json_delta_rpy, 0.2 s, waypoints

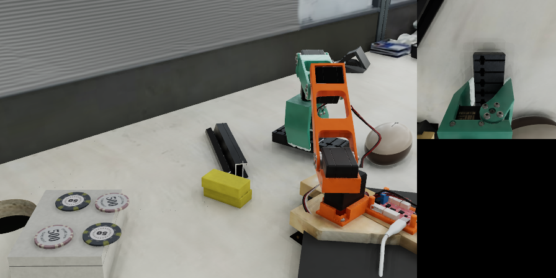R 48 -229 24, -1 -5 -100, -45 -89 4, 38. Camera 20 499 352, 22 -88 -42, -97 -24 -1

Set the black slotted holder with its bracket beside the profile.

{"arm": {"position": {"x": -0.2, "y": -0.7, "z": -6.1}, "rotation": {"roll": -0.7, "pitch": -0.1, "yaw": 0.1}, "grip": 0.00}}
